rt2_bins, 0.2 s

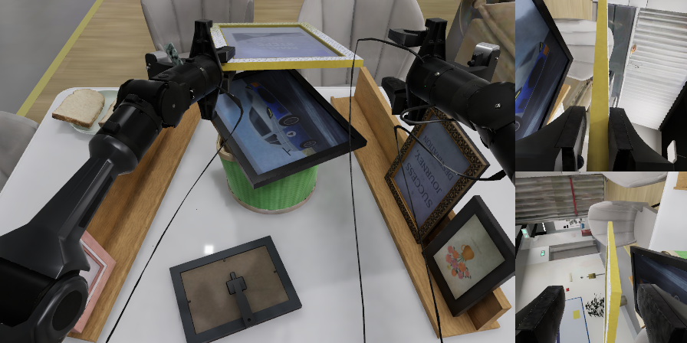R 546 -211 361, 93 28 -23, -25 1 -97, 60. L 583 59 339, 88 -38 -28, 29 -2 96, 14. Camera 3 6 706, 67 1 -75, 0 -100 -1

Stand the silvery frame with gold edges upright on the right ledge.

0 129 130 128 128 128 128 72 128 123 126 124 129 129 255
